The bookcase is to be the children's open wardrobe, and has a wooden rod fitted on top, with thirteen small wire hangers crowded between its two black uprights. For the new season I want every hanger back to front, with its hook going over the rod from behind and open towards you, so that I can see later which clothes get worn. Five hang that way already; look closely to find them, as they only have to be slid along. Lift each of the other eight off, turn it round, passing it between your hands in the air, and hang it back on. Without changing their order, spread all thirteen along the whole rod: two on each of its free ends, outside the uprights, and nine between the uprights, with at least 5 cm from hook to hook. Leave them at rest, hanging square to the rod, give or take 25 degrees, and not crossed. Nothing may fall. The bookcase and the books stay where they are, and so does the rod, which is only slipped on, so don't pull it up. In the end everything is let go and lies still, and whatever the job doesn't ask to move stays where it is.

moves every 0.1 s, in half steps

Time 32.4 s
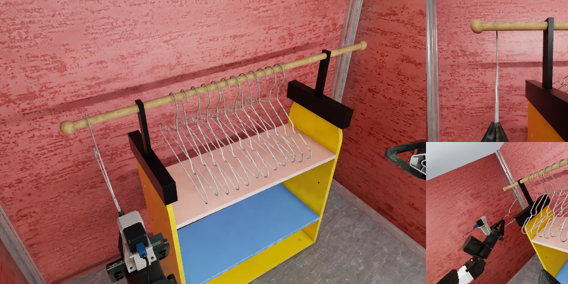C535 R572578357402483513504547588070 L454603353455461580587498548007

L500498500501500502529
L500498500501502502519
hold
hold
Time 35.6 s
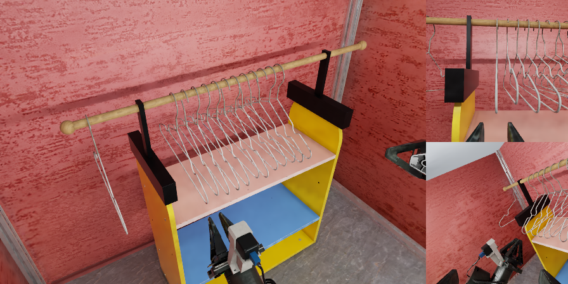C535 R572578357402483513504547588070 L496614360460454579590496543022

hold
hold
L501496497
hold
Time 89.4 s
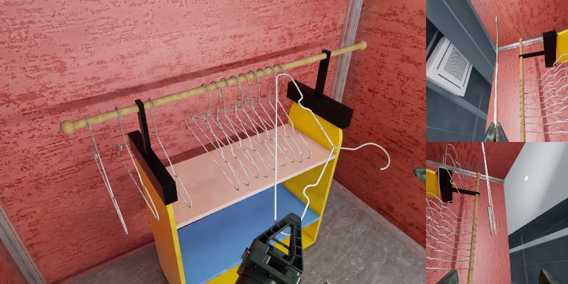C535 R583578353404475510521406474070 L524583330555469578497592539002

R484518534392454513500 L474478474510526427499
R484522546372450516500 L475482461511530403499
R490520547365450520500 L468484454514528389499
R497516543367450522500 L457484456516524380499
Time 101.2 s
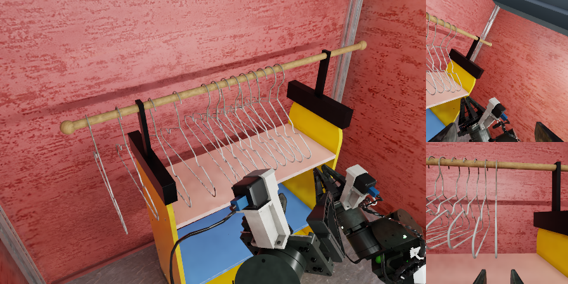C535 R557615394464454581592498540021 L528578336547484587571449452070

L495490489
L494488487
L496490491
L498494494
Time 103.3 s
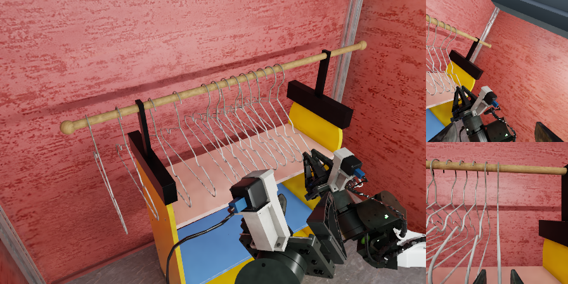C535 R552610403463453580591498540021 L528577334546483587571449452070

R485490524
R493494512500498500500
R498498504
R501502502499500503479
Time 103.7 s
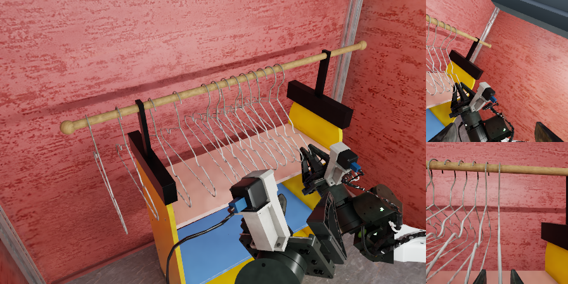C535 R551608405463453580591497541014 L528577334546483587571449452070

R501502502499500503479
R501502502499502503494
hold
hold
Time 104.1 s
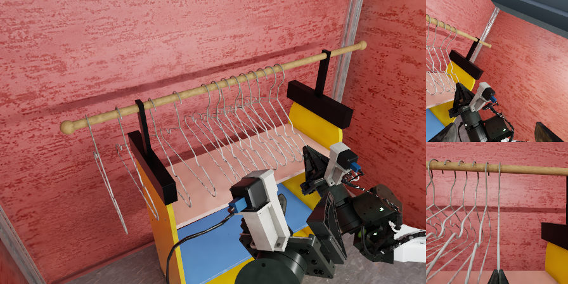C535 R551608405463453580591498541002 L528577334546483587571449452070

hold
R507476496497502499499
R512450490
R527426471
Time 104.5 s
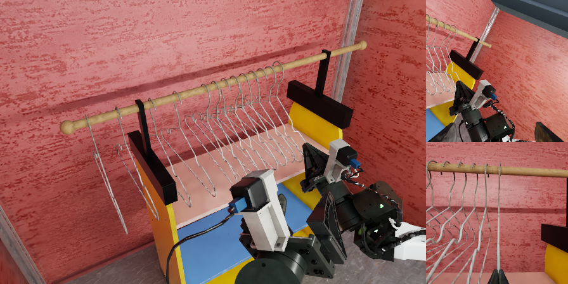C535 R551606405463454581591497541002 L528577334546483587571449452070

R541412452498504501499
R557422430499504498499
R569424415500506496499
R585434400498504494499
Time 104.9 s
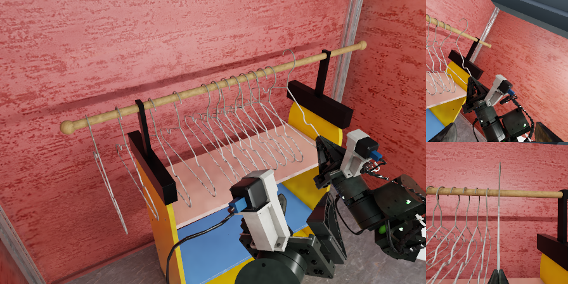C535 R556595395462455581591498541002 L528577334546483587571449452070

R593444393499500491499
R602458392499484491499
R606476398499472487499
R600494414505466478499
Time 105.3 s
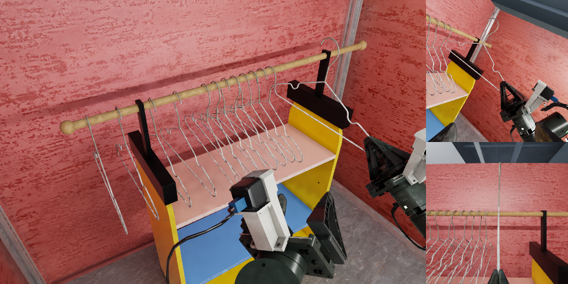C535 R574584378456454577587499549002 L528577334546483587571449452070

R583506423510458472499
R545506433533464467499
R510502441553472461499
R477502450581484452499
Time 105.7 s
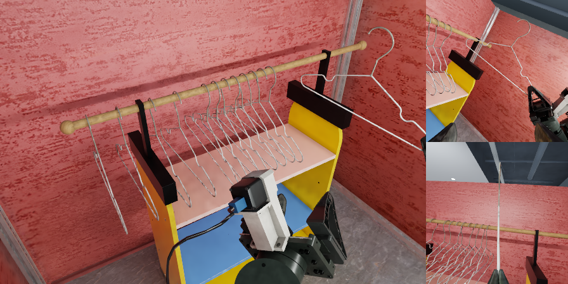C535 R590578369444446563580484557002 L528577334546483587571449452070

R451506453601490442499
R447510455609492440499
R456500450611490443499
R465498446609488444499
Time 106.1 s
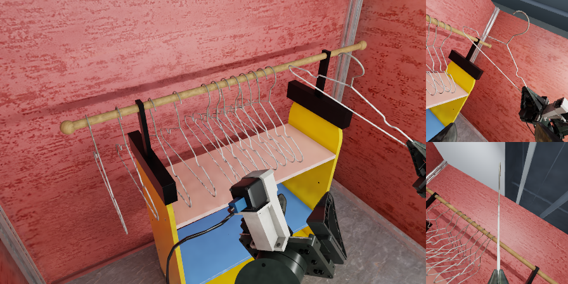C535 R583580369426444537567437538002 L528577334546483587571449452070

R473500446609490444499
R479502449606490443499
R481510453604490443499
R480518461596492443499
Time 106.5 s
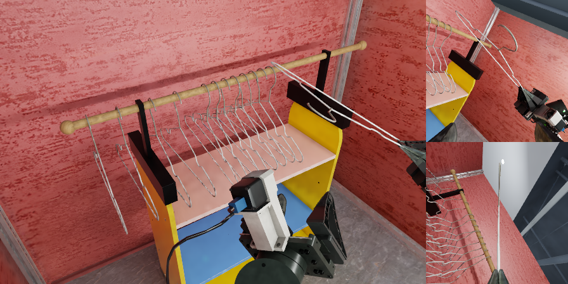C535 R579580368411456511544410501002 L528577334546483587571449452070

R480526470590494444499
R492510469569496463499
R500498471548498479499
R503500479526500488499
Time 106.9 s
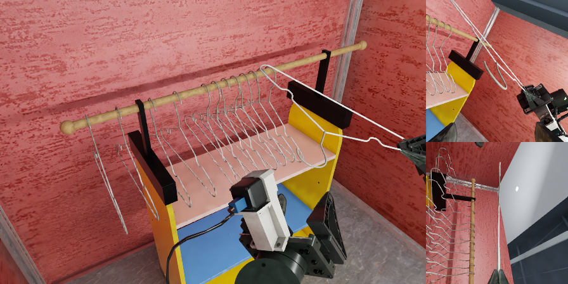C535 R577579364404471497529409471002 L528577334546483587571449452070

R502502489515502493499
R502508499507502496499
R499510503
R500508504
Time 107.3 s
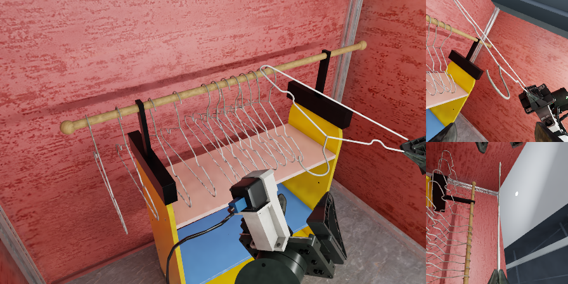C535 R577579363404473495528410467002 L528577334546483587571449452070

R502506503
R502506503
R501504502
hold
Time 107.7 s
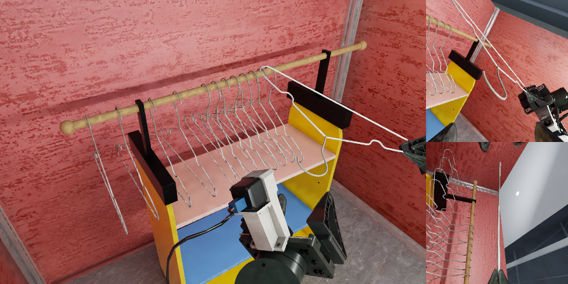C535 R577579363404473496527410466002 L528577334546483587571449452070

hold
hold
hold
hold
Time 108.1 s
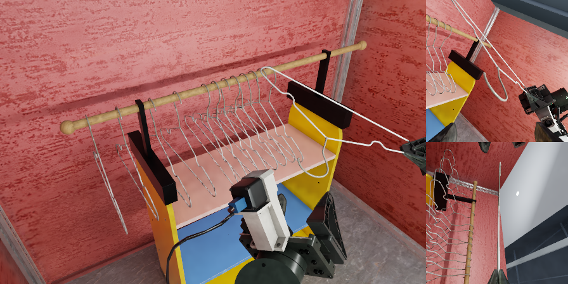C535 R578580363404473496527410466002 L528577334546483587571449452070

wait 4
L505500511476506456500
L510498522451512413500
L514496534438518390500
L515494538434518383500
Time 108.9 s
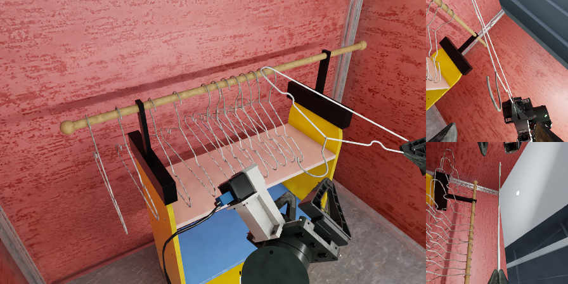C535 R578580363404473496527410466002 L530575338546483587546421460070

L518498543451512420500
L523496547471504455500
L526494552486500483500
L528494558493498497500
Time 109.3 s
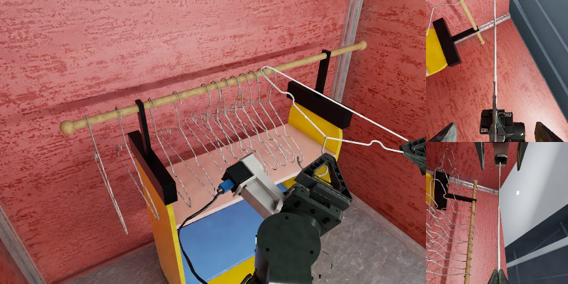C535 R578580363404473496527410466002 L534573346545483587525408469070

L525494550496498500466
L523496540496498500466
L515504519494500499482
L505508504
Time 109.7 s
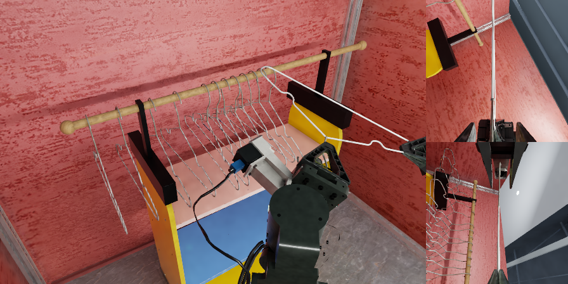C535 R578580363404473496527410466002 L538572352545483588524408469037

L500510496494502499464
L500510496494502499464
L501508494494502499486
L503506493
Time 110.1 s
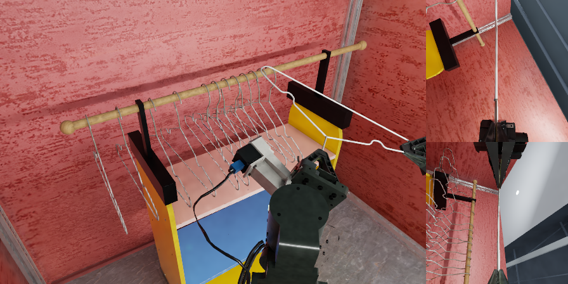C535 R578579363404473496527410466002 L538572353545483588525408470002

L503506493
L501506494
R500502500499500498540 L501506494
R500502500500500500540 L501506494
R500500500500500500528 L503504493
L503498493
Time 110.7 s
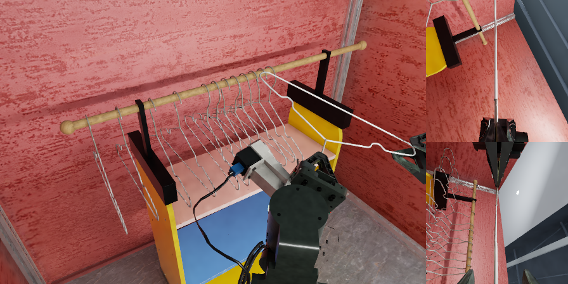C535 R578580363404473496527410466043 L538574353545485588523407473002

L501496494
L501494497
L501496497
L501496497
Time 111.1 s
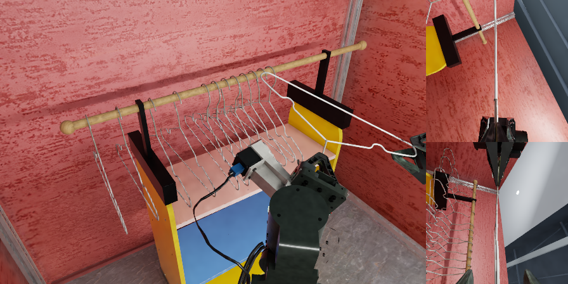C535 R578580363404473496527410466044 L538573352545485588523407472002

R531510492502494499526 L486500466509500511499
R561522484501488497526 L472506437515500519499
R568520487502494499513 L468508435524494537499
R557506478504494500500 L472494449535490551499
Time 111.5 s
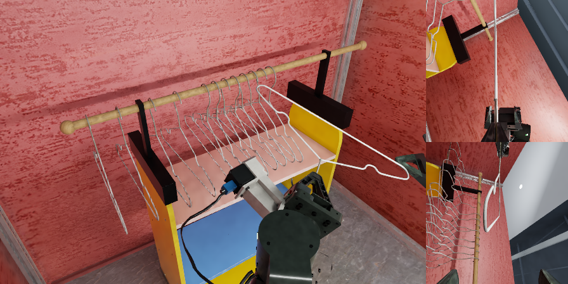C535 R586583367404473501525409467069 L534577344546488588532410471002

R532492468507492500500 L488486477556484587499
R514496474504492500500 L493494504566476617499
R503500482501492497500 L497500518576470639499
R501504490500494496500 L496500517580468650499
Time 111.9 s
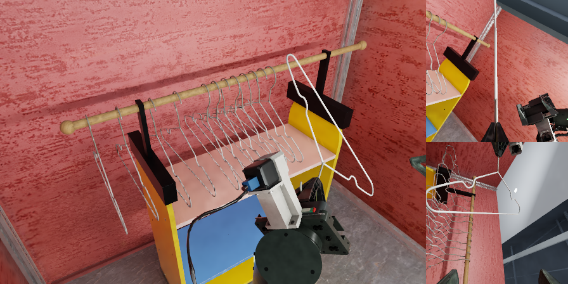C535 R589582363404471498527411464069 L533575340546484588573451453002

R500506493498496497500 L495500515582466654499
R501506494498496497500 L495500515582466654499
R501504497 L495502515581466652499
L494500513583468651499
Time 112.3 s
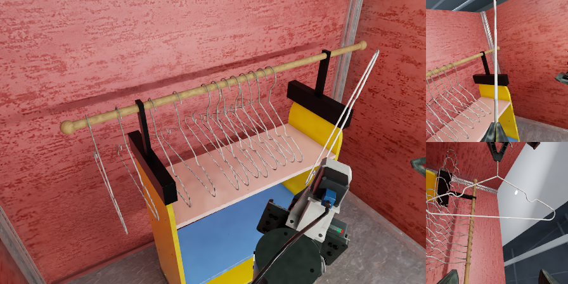C535 R589582362404473496527410465069 L534575340546484587586530460002

L493498512582468649499
L494496509582468649499
L497494507579470642499
L495496508576472637499
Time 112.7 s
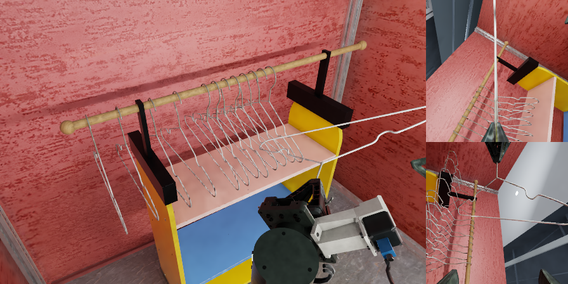C535 R589582362404473496527410465069 L534576340546484587545589493002

L495496508556480597499
L497494509537486562499
L497496509521492532499
L497496509511494517499
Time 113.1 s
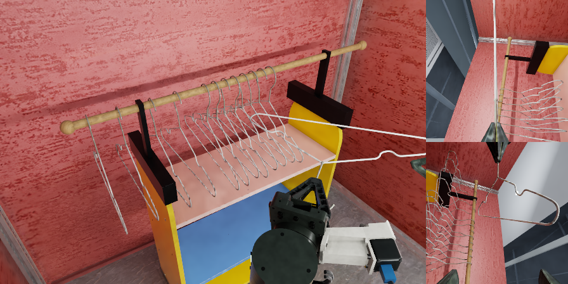C535 R589582362404473496527410465069 L534575340547483587514598512002

L497498509507496507499
L497498509505496504499
L498498508
L497500507
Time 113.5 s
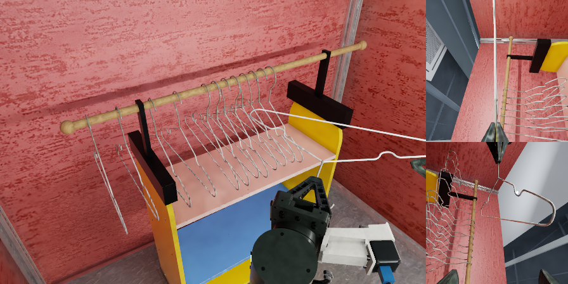C535 R589582362404473496527410465069 L534575340547482586510598515002

L499500506
L499502506
L499502506
L499502506
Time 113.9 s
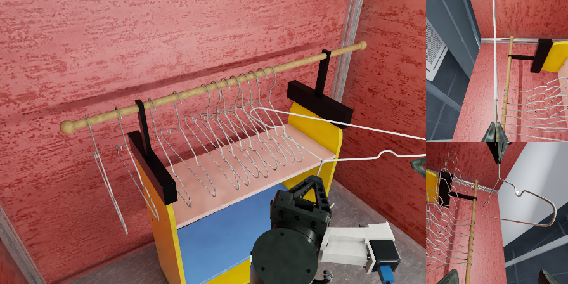C535 R589582362404473496527410465069 L534575340547481586510598515002

L499502506
L499502506
L500502504
hold
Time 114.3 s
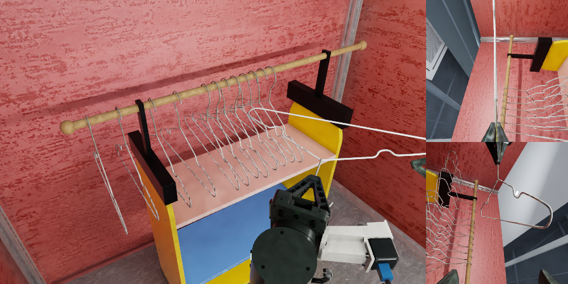C535 R589582362404473496527410465069 L534575341546482587510598515002

hold
hold
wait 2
L500498496516494532499
L500496496532488565499
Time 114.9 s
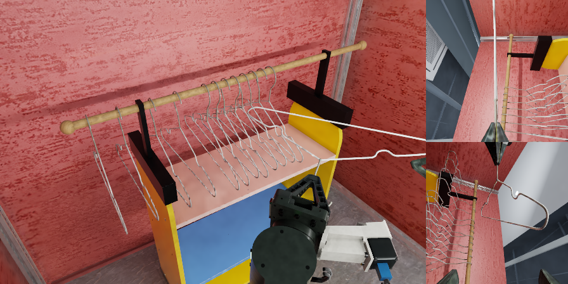C535 R589582362404473496527410465069 L533575341546482587505598518002

L501494494535488565499
L502496492526492552499
R490504488499506498500 L502498492516496532499
R479510475500512496500 L502498492509498521499
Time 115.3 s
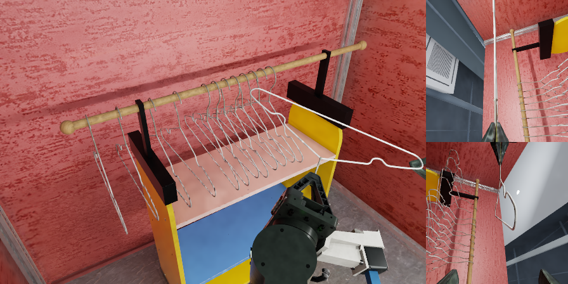C535 R588583362404474497526409466069 L533575341546482587483594529002

R463518464500516493500 L502500492506500513499
R456520462503520491500 L502500492504500509499
R448508471506518494500 L503502493502502506499
R442496487507516496500 L503502493
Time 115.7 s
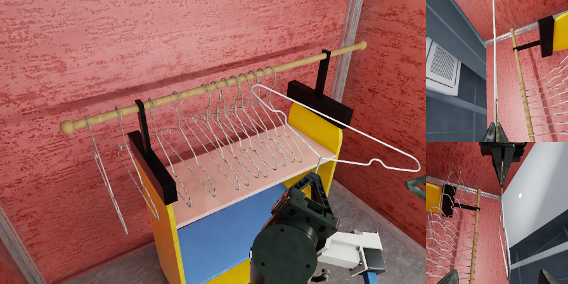C535 R581584351403476496524409466069 L533575341546482587479593531002

R449484502506510501466 L501502494
R456476505505506504466 L501500494
R481482503503504505483 L500498496
R505480490504500507500 L500498496
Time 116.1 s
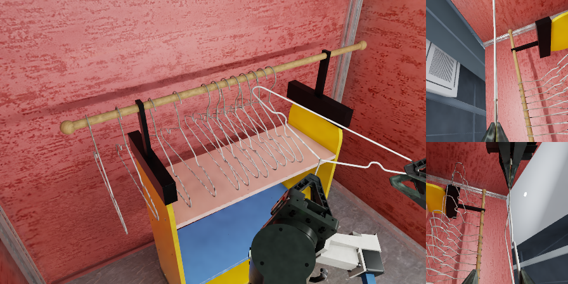C535 R573586353402479499521408467036 L533576341547483587478593530002

R513482487504498507464 L501494494
R512482485504498507464 L501494494
R508486490503498505486 L500484493505500497499
R501494494507498503500 L498480489508500497499
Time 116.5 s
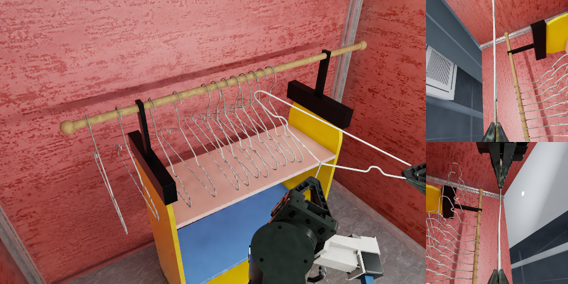C535 R574584352403477498523408468002 L534577342548486587477593528002

R501494494507498503500 L499482491508500497499
R500494496506498501500 L499482491508498497499
R500496496 L499482491505498497540
R500496496 L497484492505498497540
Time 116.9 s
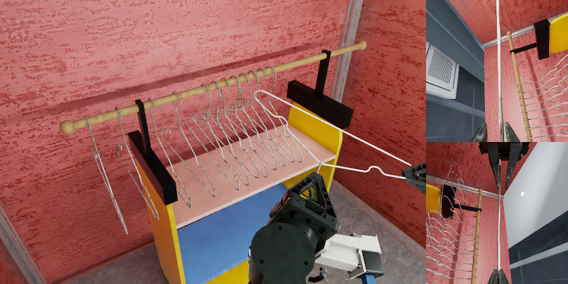C535 R574584352403477498523408467002 L534575341548482586478592531028

R505492492 L494490494503498498527
R503490493 L497510507
R504492495 L500514512
R504492495 L501516513
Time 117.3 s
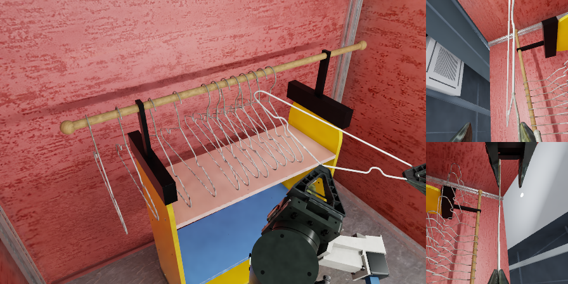C535 R574584351403477497523409466002 L533573339547480586479592533043

R504492495 L500516512
R503492498 L499514513
R502492496 L490524473494504502527
R504492495 L479534435492510498527
R514478510502494506499 L471534419488514489514
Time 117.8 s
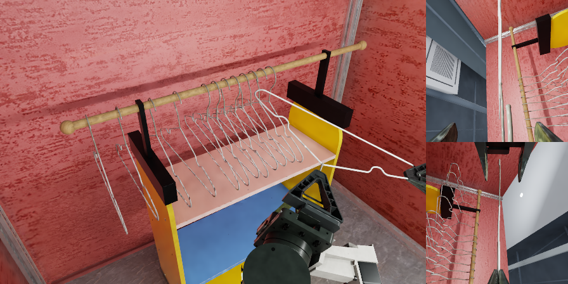C535 R575583351403476497523409466002 L529576335545481587479593531070

R521464525502488511499 L475520414488522477500
R536462534495486518499 L489510445477532450500
R544466524487482525499 L495514484463542428500
R552482514472480535499 L493520514447552403500
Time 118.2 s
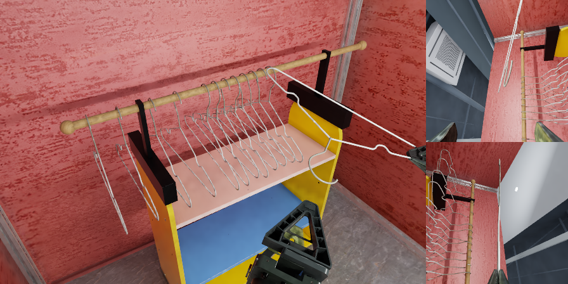C535 R580580361405469499530409470002 L524575323548474584503596529070

R559492510463480543499 L479530535434556386500
R574490504455478553499 L472534535430556376500
R585484507451478560499 L473528525431554375500
R600488522440476570499 L473524520434552376500
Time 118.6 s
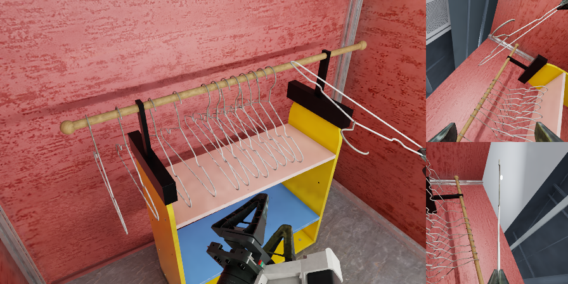C535 R589584366413451503549413492002 L517580330549471582559580493070

R608494535429474579499 L472520511437550376500
R618504555421474584499 L469518511440548377500
R623512566416476587499 L465520513439548375500
R626518578412478588499 L463520517440548374500
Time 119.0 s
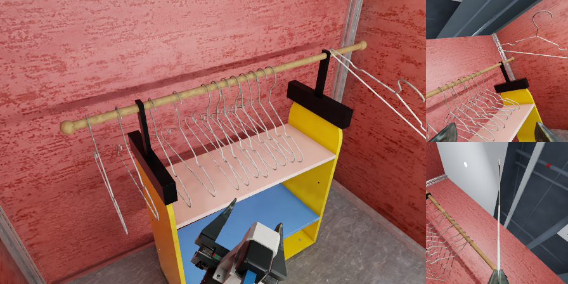C535 R605587374433428521574437523002 L511582332546464581588528463070

R625526586407480588499 L460522519439546375500
R618536595408482586499 L463522519442544380500
R612552607407484581499 L463522519442542385500
R585542581432488561499 L468524521454530413500
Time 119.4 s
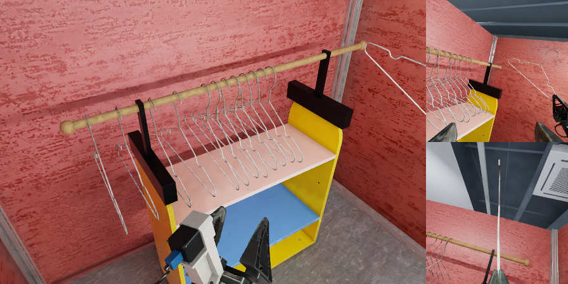C535 R621589381459420545588480544002 L506585334542461582578470445070

R558534557453492542499 L472524523465518442500
R533528536470494524499 L478522521478508466500
R518524524481496515499 L480522520484504479500
R512524523485498510499 L480522520487500487500
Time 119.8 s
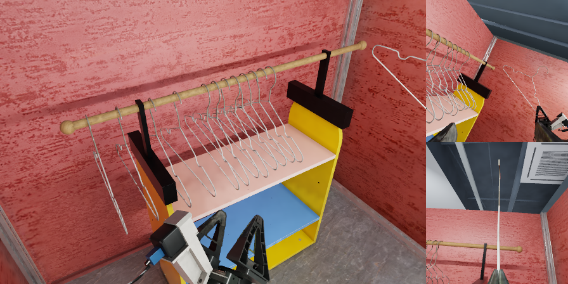C535 R626590384466422552588494547002 L505585334542460582568453443070

R509524525487498509499 L481520519489498490500
R508524523488500508499 L482520521490498492500
R508524523488500508499 L482520521490498492500
R506520520489500505499 L484518520491498494500
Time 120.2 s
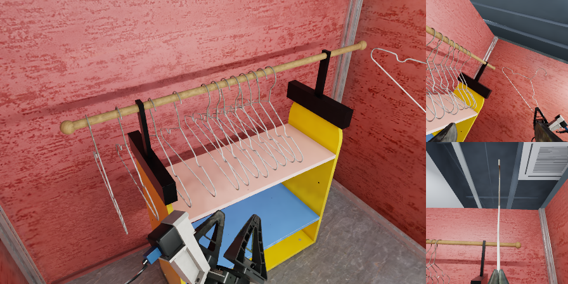C535 R626592386468423555588498548002 L504586335541461582567451444070

R503510512493500504499 L486516516492498495500
R502504503 L492510510493498497500
L496506505
hold
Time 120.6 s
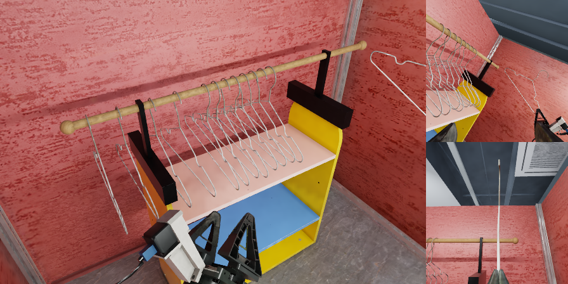C535 R627593388469424557588501548002 L503588337539463584566447446070

R498498497
R498498497 L502496496
L502496496
L502496496
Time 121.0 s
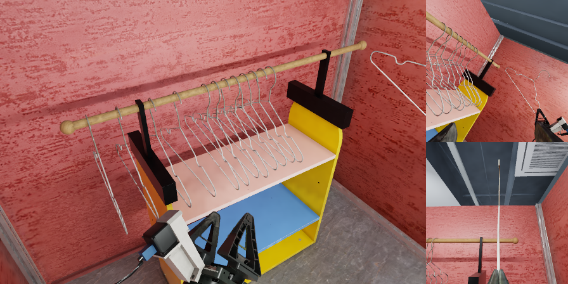C535 R627593388469424557588501548002 L502588337539463584566447446070

L502494496
L502494496
L502496496
L504496495
L502496496
L503496498
L503496498
L505496497
L505496497
L503496498
L504496495
L502496496
L503496498
L503496498
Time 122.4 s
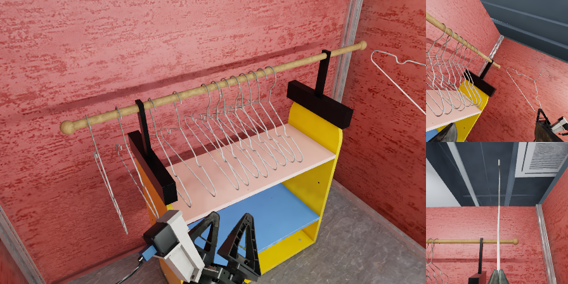C535 R627593387469424557588500548002 L502588337539463584566448447070

R499524539489498490499 L503496498
R500548578476494482499
R499562613466498477499
R494568628459500477499
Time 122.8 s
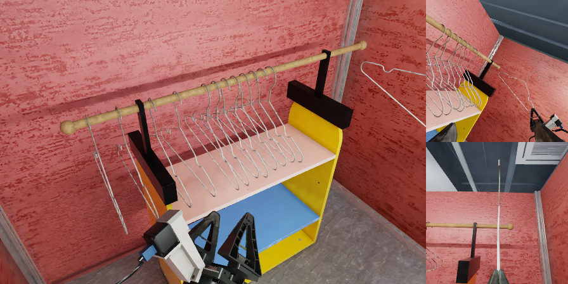C535 R628600399464433565588499547002 L502588337539463584566448446070

R469554615459500477499
R456536598465504475499
R447522587470504476499
R444516586474504479499
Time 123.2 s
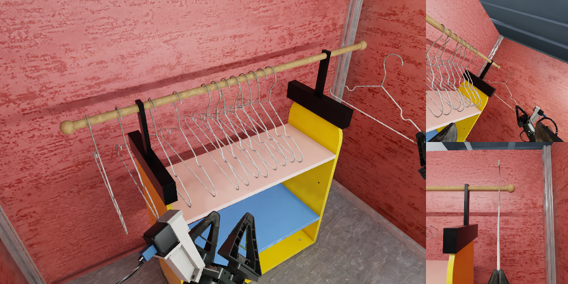C535 R620608416456452576587499549002 L502588337539463584566448446070

R455516586483508485499
R460514583492508491499
R466514572500508496499
R466506562507508500499
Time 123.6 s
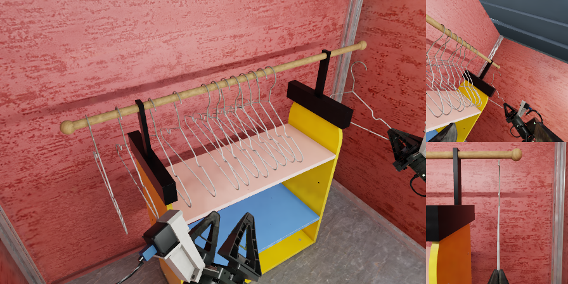C535 R612616431453464581587499550002 L502588337539463584566448446070

R463494564503506498499
R459480569501504497499
R467452567498504494499
R474444562492506491499
